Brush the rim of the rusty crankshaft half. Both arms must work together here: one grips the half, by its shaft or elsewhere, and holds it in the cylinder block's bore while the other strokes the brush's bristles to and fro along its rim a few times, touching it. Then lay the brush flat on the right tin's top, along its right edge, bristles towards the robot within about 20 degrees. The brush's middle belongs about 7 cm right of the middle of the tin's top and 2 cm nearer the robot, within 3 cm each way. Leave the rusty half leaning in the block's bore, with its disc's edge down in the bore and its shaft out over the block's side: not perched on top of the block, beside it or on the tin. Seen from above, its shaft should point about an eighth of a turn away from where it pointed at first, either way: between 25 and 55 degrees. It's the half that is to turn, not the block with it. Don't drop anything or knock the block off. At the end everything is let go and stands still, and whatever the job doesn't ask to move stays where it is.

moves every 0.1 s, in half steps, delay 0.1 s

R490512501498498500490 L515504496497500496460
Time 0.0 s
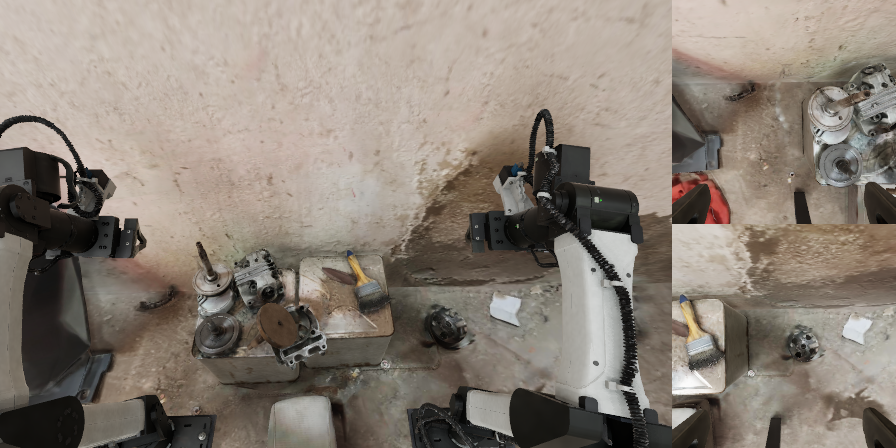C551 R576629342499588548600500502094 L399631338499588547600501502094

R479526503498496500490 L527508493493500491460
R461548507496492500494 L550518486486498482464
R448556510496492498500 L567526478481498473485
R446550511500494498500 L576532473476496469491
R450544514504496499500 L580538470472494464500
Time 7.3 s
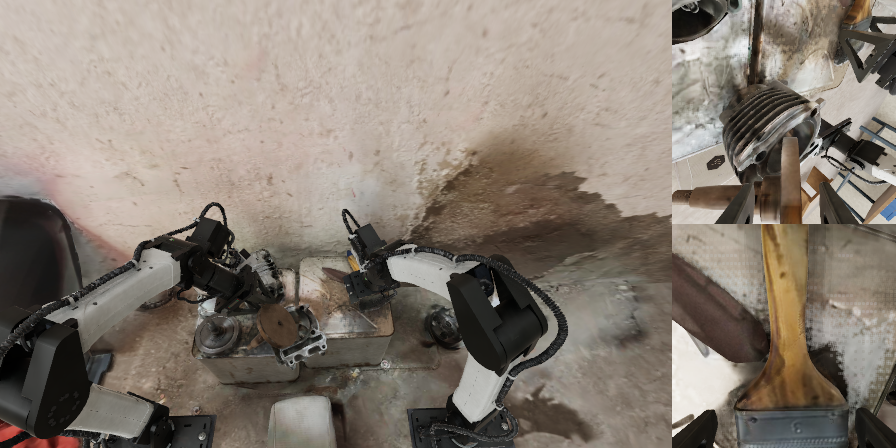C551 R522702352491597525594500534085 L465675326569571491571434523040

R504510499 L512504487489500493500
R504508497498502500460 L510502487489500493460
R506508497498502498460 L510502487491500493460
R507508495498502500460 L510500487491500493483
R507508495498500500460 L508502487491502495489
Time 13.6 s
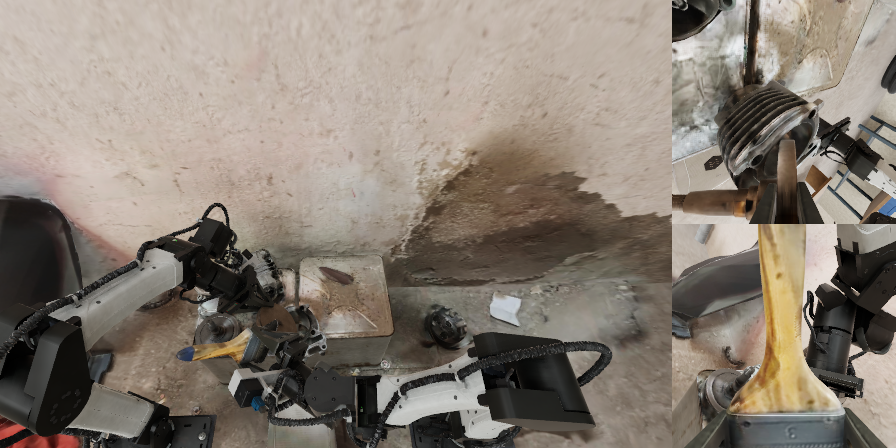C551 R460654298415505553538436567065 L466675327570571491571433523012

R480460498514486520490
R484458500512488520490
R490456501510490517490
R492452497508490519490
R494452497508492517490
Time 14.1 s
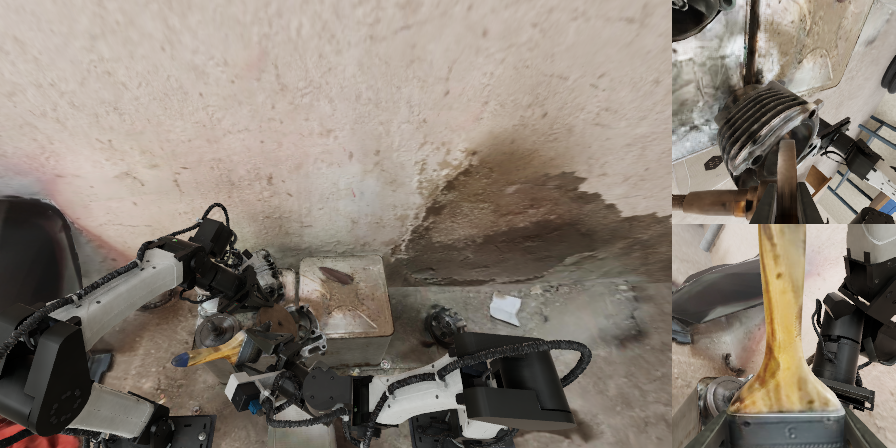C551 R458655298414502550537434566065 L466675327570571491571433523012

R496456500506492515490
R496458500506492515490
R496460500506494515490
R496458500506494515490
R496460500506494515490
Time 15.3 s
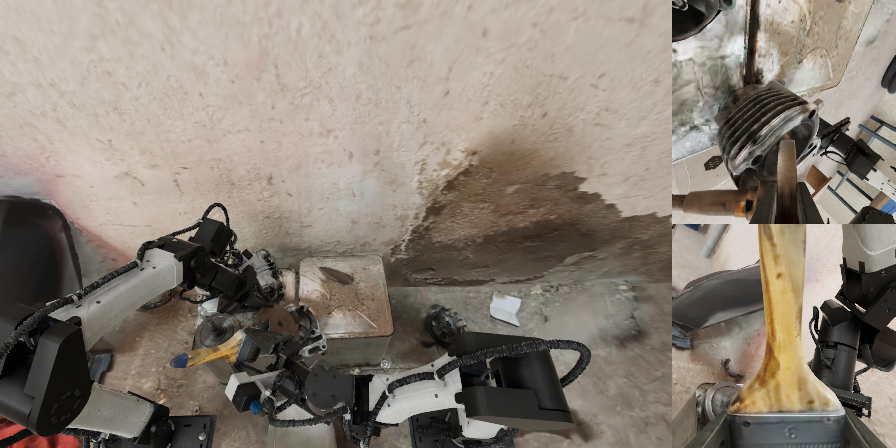C551 R457654298413499549537434566065 L466675327570571491571433523012

R498468500503496510490
R498468500503498510490
R498470500503498510490
R498470500503498510490
R498470500503498510490
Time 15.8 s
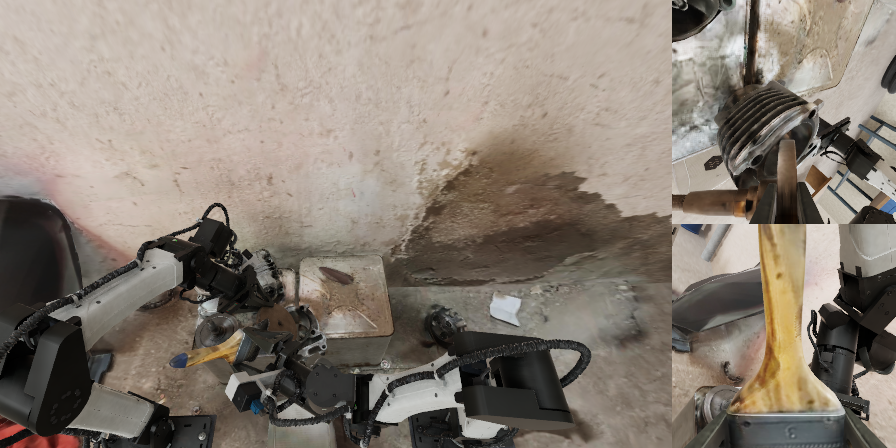C551 R457653298412498548537434566065 L466675327570571491571433523012

R498472500503498508490
R498472500503498508490
R498474500503498508490
R498474500503498508490
R498474500503498508490
R498474500503498508490 L506484499499500492490
R498472500503498508490 L515468496498502484490
R498474500501498508490 L513472496500502486520
R498478500501498508490 L510476497499502488520
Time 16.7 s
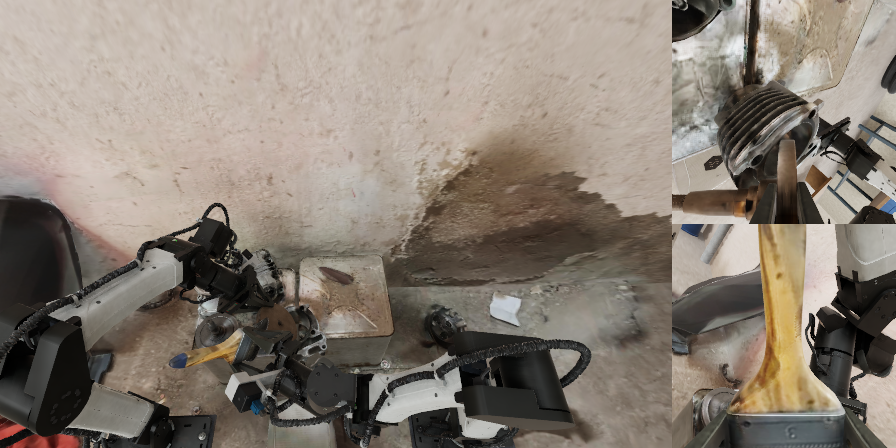C551 R457652297412497548538434565065 L466675327570571491571433523014

R498480500501498506490 L513480492499502488517
R498480500501500506490 L514482486499500490500
R500482502 L514484484499500490500
R500482502 L513486479499500492500
R500482502 L509490479501498492500
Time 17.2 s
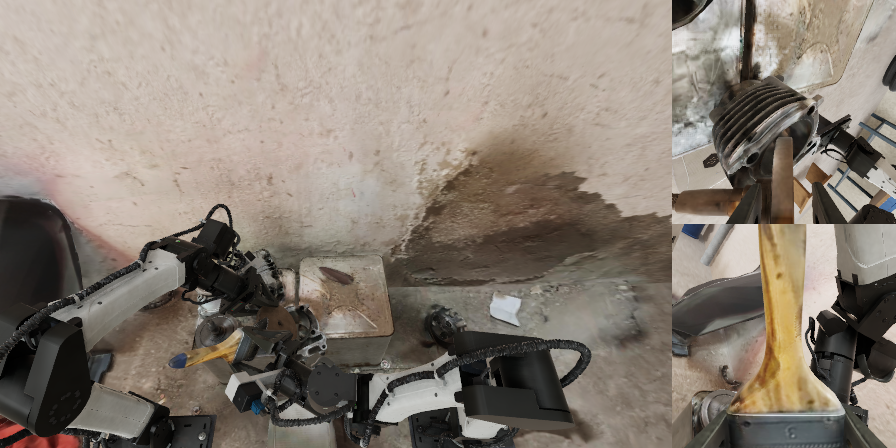C551 R457652297412496547538434565065 L467676325570571489571434524031

R500482502 L508488481503498492500
R500482500 L505484489505498491500
R500482500 L504478499509498491500
R500482502 L502480500509498491500
R500482502 L502480500509498491500
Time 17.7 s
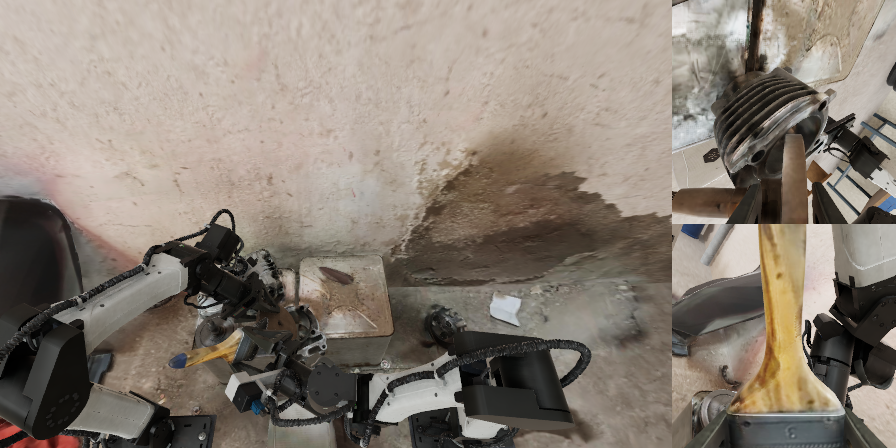C551 R457652297412496547538434565065 L468677323568572487572436526031

R500482500 L502480498507500491469
R500482500 L502478496507500489469
R500482500 L500480496507500491487
R500482502 L497484494505498495489
R500482500 L497484492505498495489
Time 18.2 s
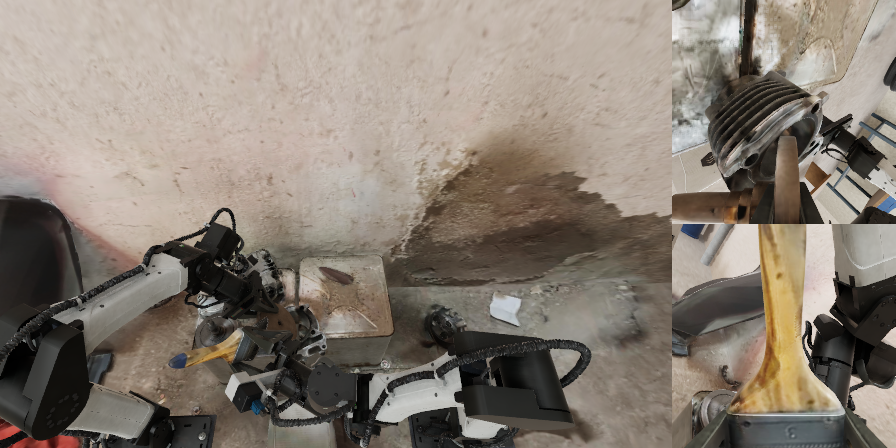C551 R457651297412496547538434565065 L468677324570571488571434524012

R500482500 L497484492505498495488
R500482500 L497484492505498495490
R500482500 L497484494505498495490
R500482502 L497484494505498495490
R500484502 L497484492505498495490
R498484500 L497484494505498495490
R498484500 L497484494505498495490
R500484502 L497484492505498495490
R500486502 L497484494505498495490
R498486500 L497484494505498495490
R498486500 L497484494505498495490
R498486502 L497484492505498495490
R500486502 L497484494505498495490
R498486500 L497484494505500495490
R498486500 L497486494503500494490
R498486502 L497486494503500494490
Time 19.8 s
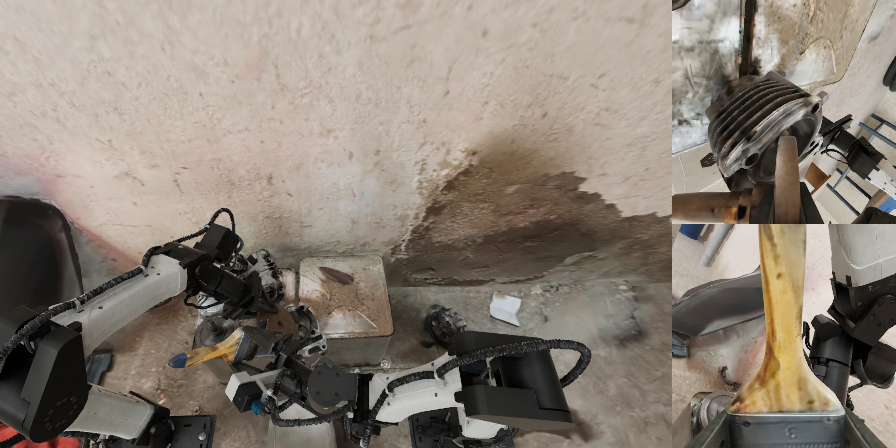C551 R457651297412496547538434565065 L468677323570571489571434524012

R498486502 L497484494503500494490
R498486500 L497486494503500494490
R498486500 L497486494
R498486502 L497486494503500494490
R500486502 L497484492503500494490
R498486500 L497486492503500494490
R498486500 L499486492
R498486502 L501484494503500494490
R500486502 L501486494
R498486502 L501486494
R498492502 L500488496
R498498504 L500490498
R496504503 L500492498
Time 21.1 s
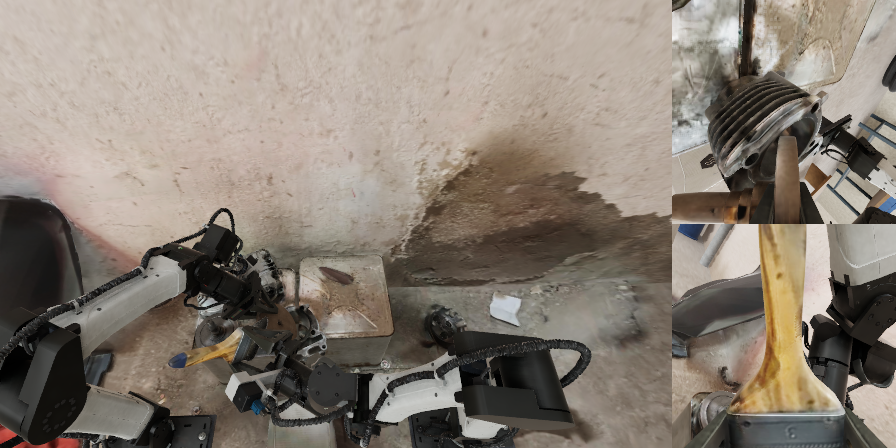C551 R457651297412495547539435565065 L468677323570571490571433524012

R495512505 L500494498500500498490
R493522505 L500496498
R493526505 L500496500
R494526503 L500496500
R496522501 L500496500
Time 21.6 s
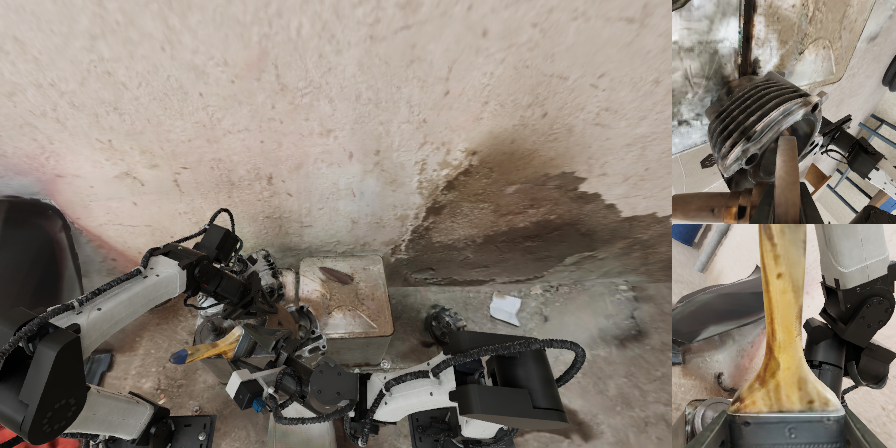C551 R457650298413492548541436565065 L468677323570571490571433524012

R494522499 L500496500
R494524499499498494490 L500496500
R494526499499498494490 L500496500
R494524499499498494490 L500496500
R494524499499498494490 L500496500
R494526499499498494490 L500496500
R494526499499498494490 L500496500
R494526499499498494490 L500496500
R494526499499498494490 L500496500
R494526499499498494490 L500496498
R496524500499498494490 L502496498
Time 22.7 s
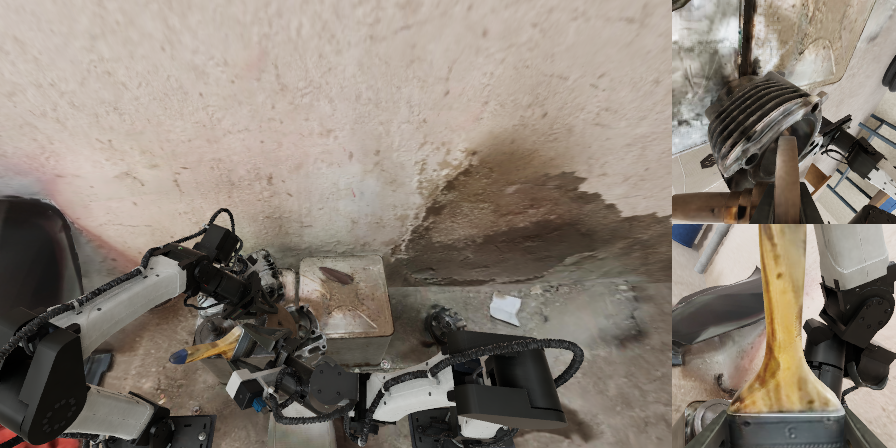C551 R456650298412492547541436565065 L468677323570571490571433524012

R498514500 L500496498
R500506500 L500496498
R502506500 L500496498
R502506500 L500496498
R502506500 L500496498
R502506500 L502496498
R502506500 L502496498
R502506502 L502496498
R502506500 L500496498
R502506500 L502496498
R502506500 L500496498
R502506500 L502496498
R503510504 L502496498
R505514507 L500496498
R505516507 L500496498
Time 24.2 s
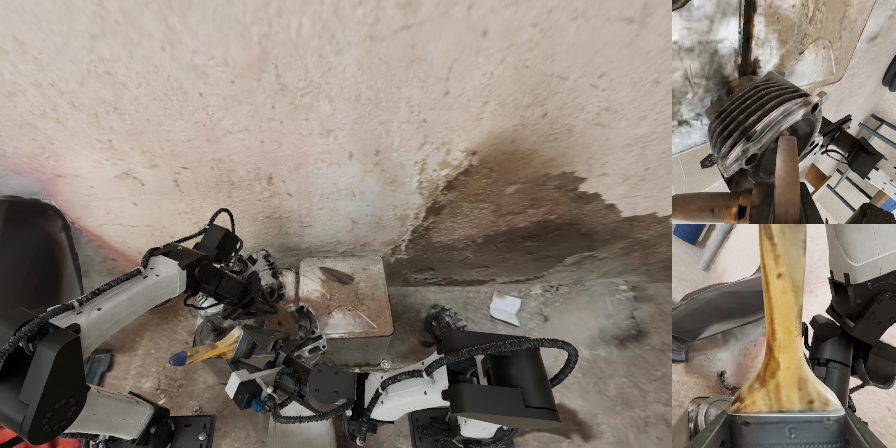C551 R456652299412493547539435565065 L468677323570571490571433524012

R505520507 L502496498
R507522507 L502496498
R507520505 L500496498
R507518507 L500496498
R507518505 L502496498
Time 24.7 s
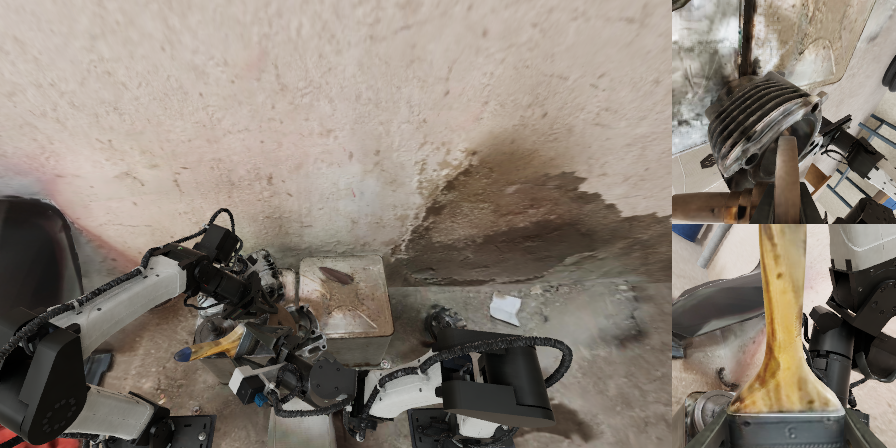C551 R457654300412494547539435565065 L468677323570571490571433524012

R505516505 L500496498
R507518505 L500496498
R507518507 L500496498
R507518507 L502496498
R509524509 L500496498
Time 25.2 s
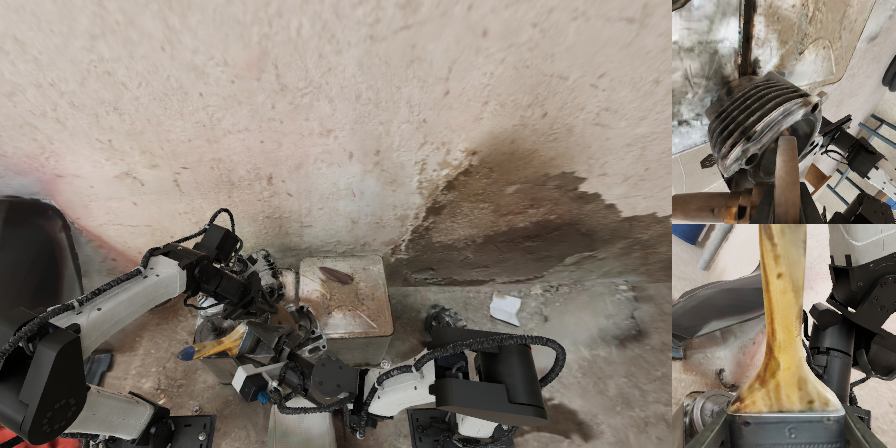C551 R457655301412492546540435565065 L468677323570571490571433524012

R510530513 L500496498
R509530511497504496490 L500496498
R510534515497504494490 L502496498
R500500500500500500490 L500496498
L500496498
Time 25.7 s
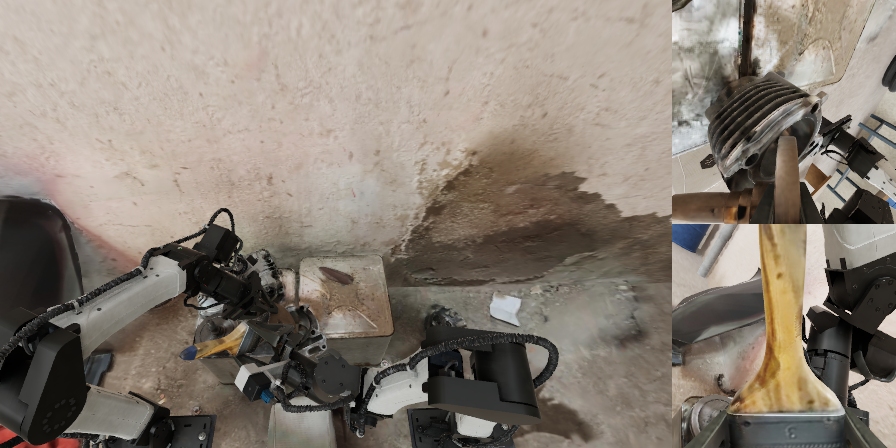C551 R457654302411490545540436565065 L468677323570571490571433524012

L500496498
L502496498
R497510506497506492490 L500500498
R495518511496510485490 L498502498498500502490
R506526499496510485490 L498502498
R520530482496508485490
R533534480496510487490
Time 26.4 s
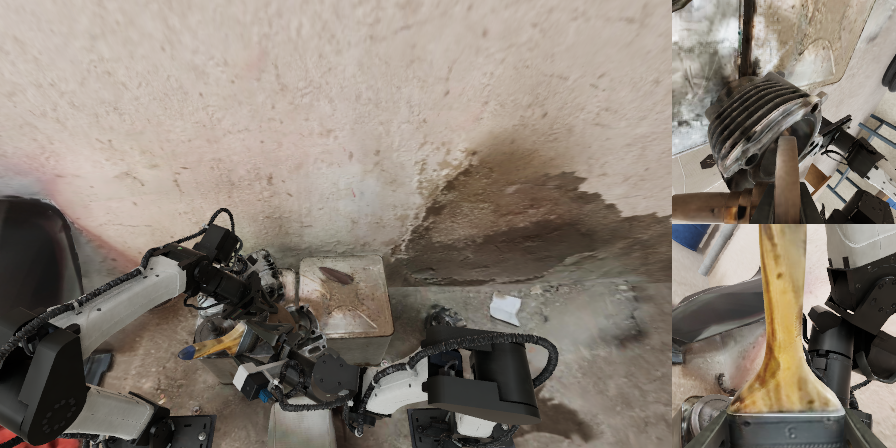C551 R457655302411491545540435565065 L468677323570571490571433524012

R541540479496508487490
R520526499497508492490
R500506518497508496490
R484496534497510496490
R472492547497510496490
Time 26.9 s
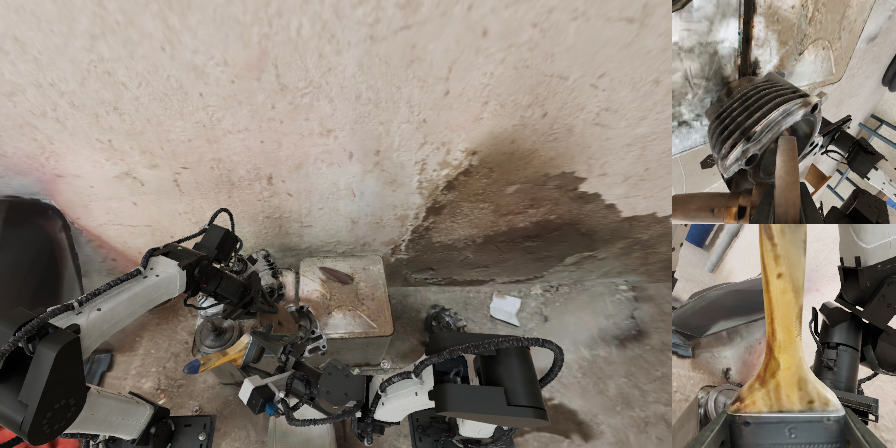C551 R459657298411493544538435566065 L468677324570571490571433524012

R470494551497508496490
R474506545497504494490
R487516506497500492490
R501518478497496494490
R517526462495498493490
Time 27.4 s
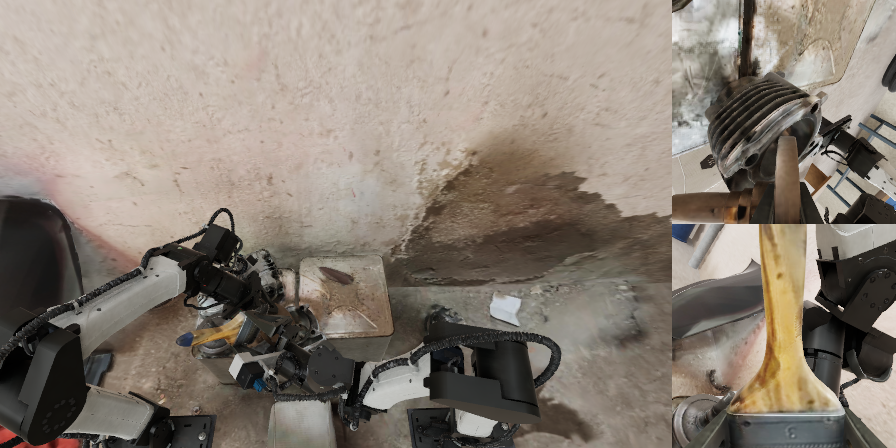C551 R456653306413491549542435563065 L468677324570571490571433524012

R532534456495500491490
R539538459497500494490
R543536475495506495490
R522514503496508498490
R501496520496510500490
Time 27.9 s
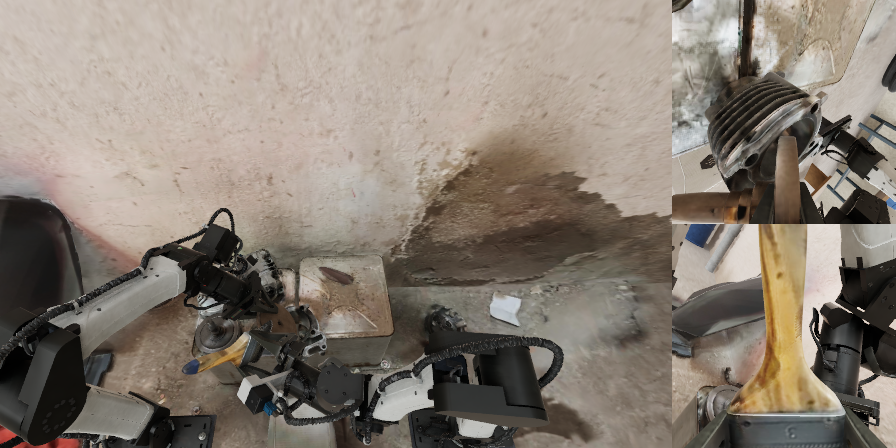C551 R459657298410493544537434565065 L468677324570571490571433524012

R483490536496510500490
R472486547496508498490
R470488551496508498490
R472504543495504493490
R487518504495498493490
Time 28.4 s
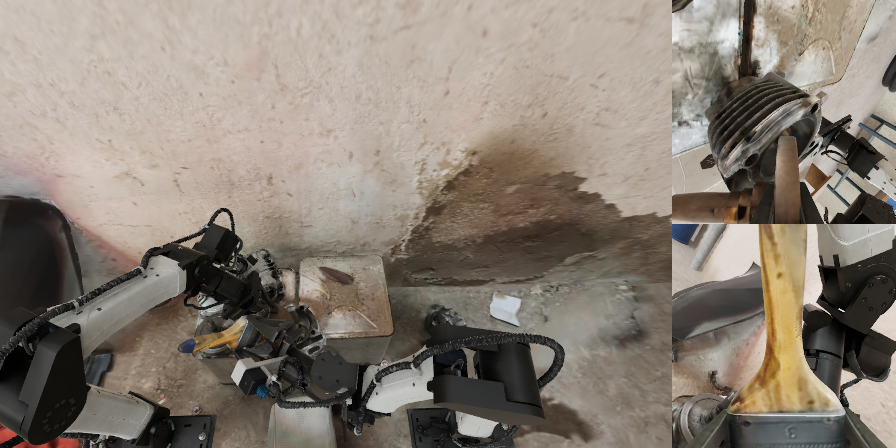C551 R456653304413491548542435563065 L468677324570571490571433524012

R501520478495496493490
R517524460495496495490
R532532456495498493490
R539536459495500495490
R542534473495506495490
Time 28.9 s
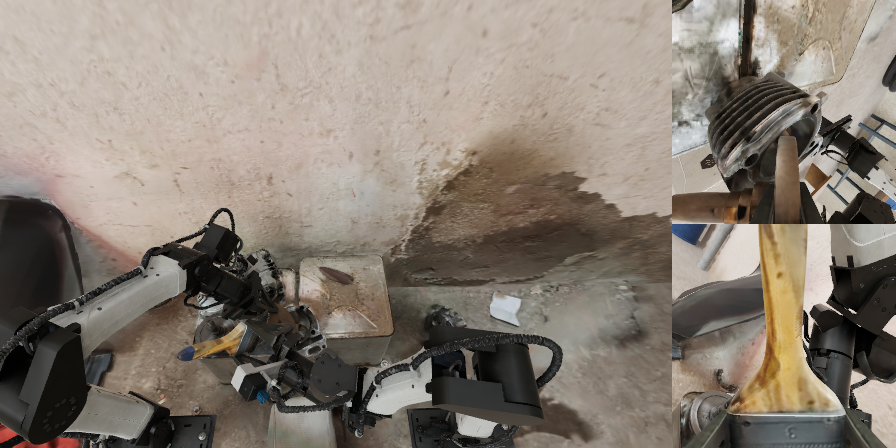C551 R457655301411493545538434565065 L468677324570571490571433524012

R520516499494508497490
R500498518496508500490
R483488536496510500490
R470484547494508499490
R470488551494508499490
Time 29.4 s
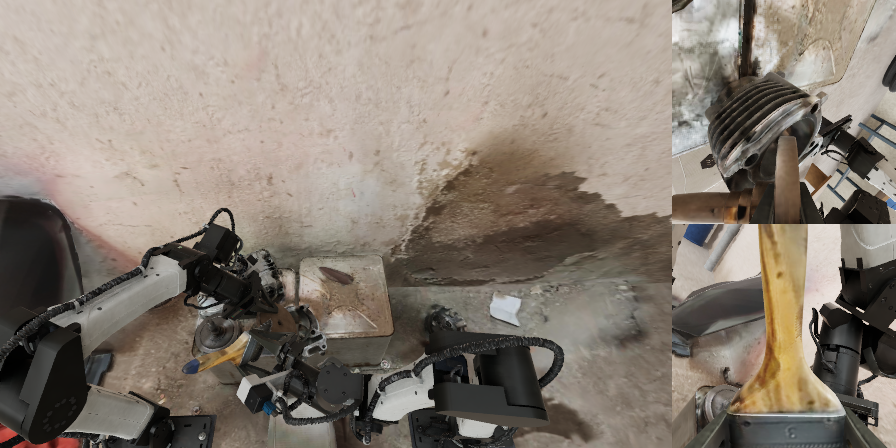C551 R457655300411492546539434564065 L468677324570571490571434524012

R474504543495504495490
R487518504495498493490
R501520478495496493490
R510522465495496495490
R521526464495498493490
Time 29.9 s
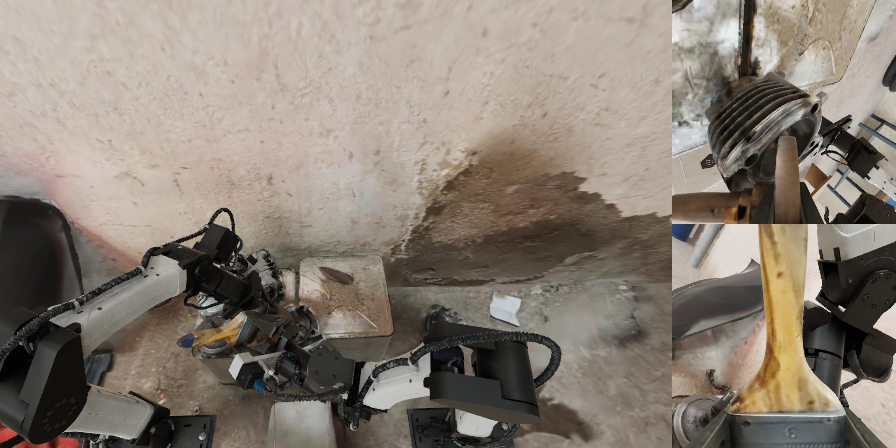C551 R456654305413492548541434563065 L468677324570571490571434524012

R524524467495500495490
R527520477495504495490
R523516491494506497490
R525514497494508497490
R526514499496508500490
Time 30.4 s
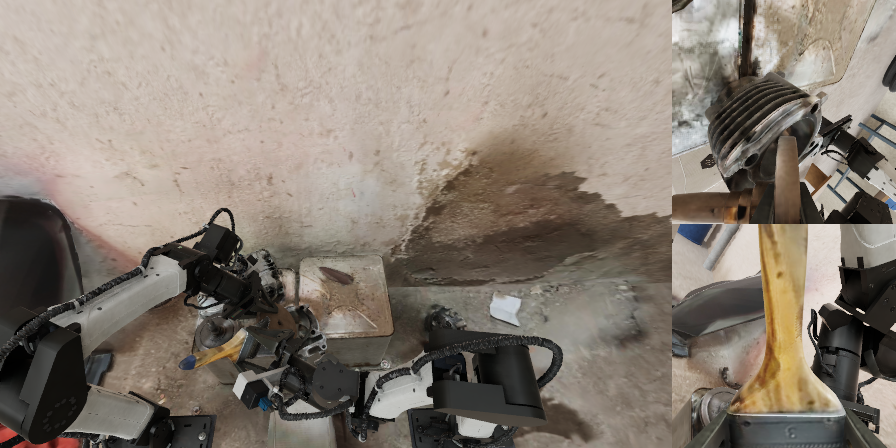C551 R457656299411494544537434565065 L468677324570571490571434524012

R531516498496508500490
R531518498494510497490
R528518501494510497490
R524516505495510495490
R521512509494510497490
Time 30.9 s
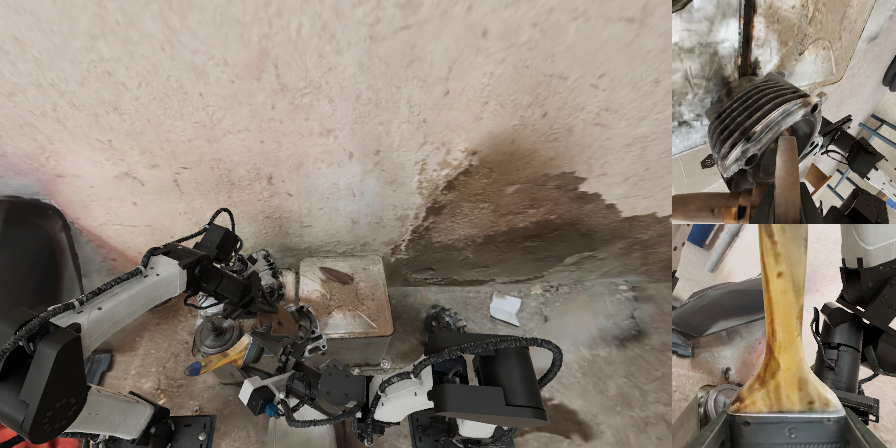C551 R459658297410493544537434565065 L468677324570571490571434524012

R519512508494510497490
R517512510496510498490
R517512510496510498490
R517512510496510498490
R517512508496510498490
R517512508496510498490
R517512510497510496490
R517512510495510495490
R517512510495510495490
R517512508497510496490
R517512510497510496490
R517512510497510496490
R517512510497510496490
R517512508497510496490
R517512508497510496490
R515512510497510496490
R513510512496510498490
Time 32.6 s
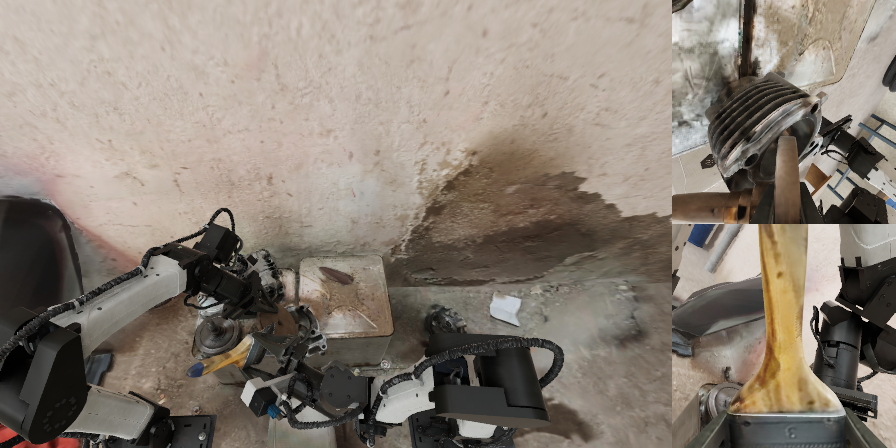C551 R460658297410493544537434565065 L468677324570571490571434524012

R513510512496510498490
R513510512496510498490
R513510510496510498490
R513510512496510498490
R513510510497508496490
R511510509497508496490
R511510507497506496490
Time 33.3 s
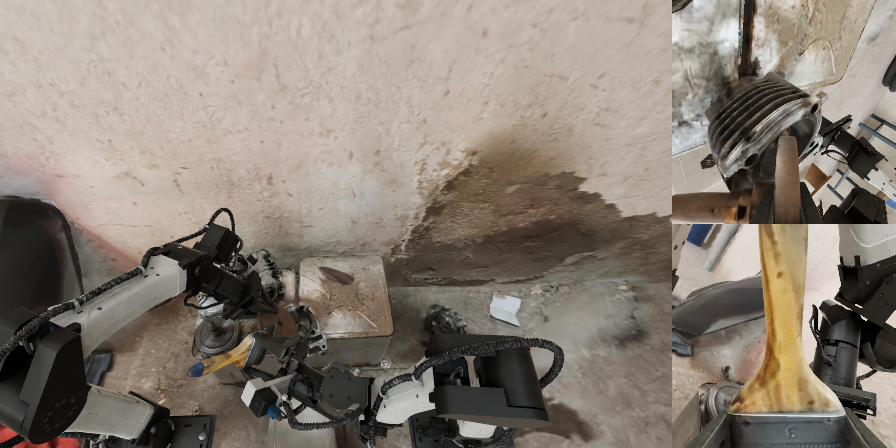C551 R460658297411493545538434565065 L468677324570571490571434524012

R509510507497506496490
R509510507497506496490
R507510507497506496490
R507510507497506496490
R512504503493508495490 L510494503505502495490
R514496500489512495490 L521488509508504487490
R530484502479520493490 L519490508507504489490
R542472501471526492490 L515490508507504491490
